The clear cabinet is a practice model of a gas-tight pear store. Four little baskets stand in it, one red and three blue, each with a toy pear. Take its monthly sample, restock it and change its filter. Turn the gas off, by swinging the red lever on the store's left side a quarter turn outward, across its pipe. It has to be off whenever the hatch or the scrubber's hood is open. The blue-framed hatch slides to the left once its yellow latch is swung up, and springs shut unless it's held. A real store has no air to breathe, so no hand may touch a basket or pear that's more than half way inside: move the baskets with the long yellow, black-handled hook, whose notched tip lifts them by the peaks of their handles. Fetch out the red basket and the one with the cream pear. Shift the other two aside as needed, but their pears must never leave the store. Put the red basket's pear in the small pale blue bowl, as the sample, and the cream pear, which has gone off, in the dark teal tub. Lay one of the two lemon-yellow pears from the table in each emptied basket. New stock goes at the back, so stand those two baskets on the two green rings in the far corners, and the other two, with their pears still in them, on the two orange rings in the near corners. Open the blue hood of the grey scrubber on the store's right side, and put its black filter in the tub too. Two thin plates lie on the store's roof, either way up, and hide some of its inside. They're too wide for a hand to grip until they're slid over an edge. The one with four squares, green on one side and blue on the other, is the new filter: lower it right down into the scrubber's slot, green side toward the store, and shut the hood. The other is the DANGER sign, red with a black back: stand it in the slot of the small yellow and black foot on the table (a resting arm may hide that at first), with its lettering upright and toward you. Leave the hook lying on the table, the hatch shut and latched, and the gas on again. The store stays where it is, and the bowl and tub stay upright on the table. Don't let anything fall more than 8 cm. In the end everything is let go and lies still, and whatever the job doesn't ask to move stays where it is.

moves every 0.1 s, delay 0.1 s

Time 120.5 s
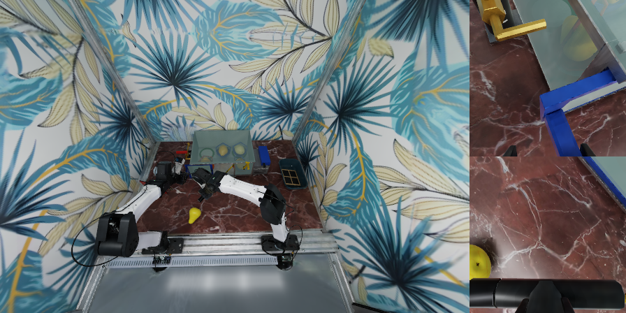C553 R465700336471593524562499578024 L428701365526569567595494470048

R502502498
hold
hold
hold
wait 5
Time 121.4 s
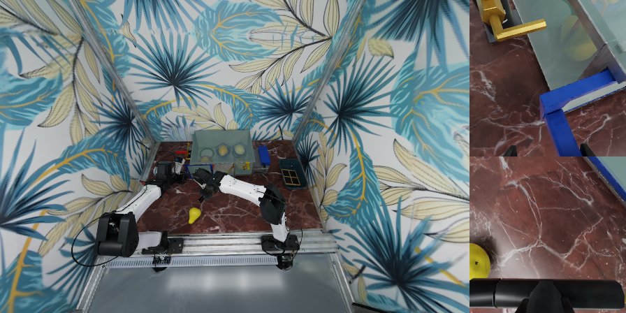C553 R465701335472593523562499578024 L428701365526569567595494470048

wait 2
R500498500
R490496491503501500490
R479493483505502500490
R478497471504500500490
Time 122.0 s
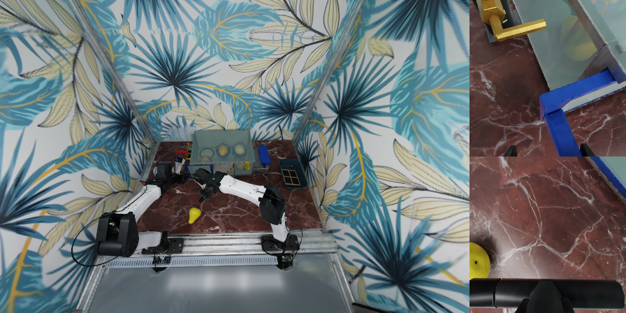C553 R465701335472593524563499578024 L428701365526569567595494470048

R479502462503497500490
R488507472
R503502476501492500490
R512493475501486502490
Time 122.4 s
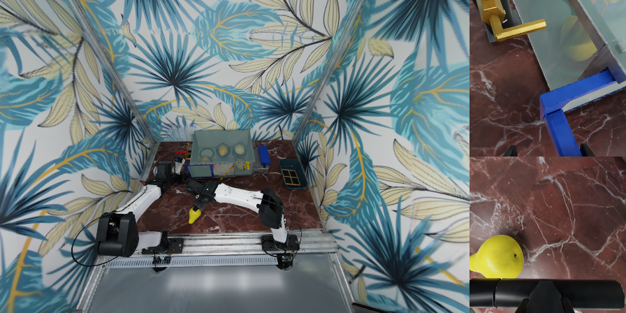C553 R459701323470593523558498581024 L428701365526569567595494470048

R520488469501479503490
R522482467501474505490
R524486468501471505490
R527493470501470503490
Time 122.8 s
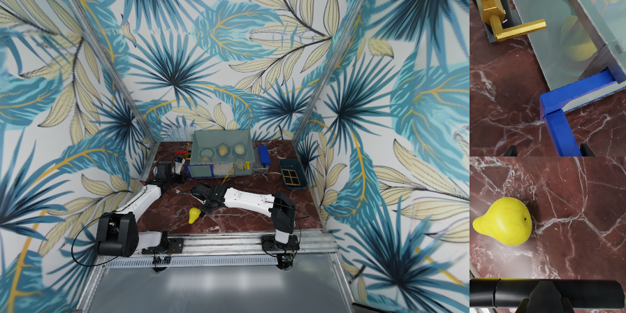C553 R469700315466593518545499590024 L428701365526569567595494470048

R518498479501477502490
R521500483501478500490
R525501485500477500490
R527502486500479499490
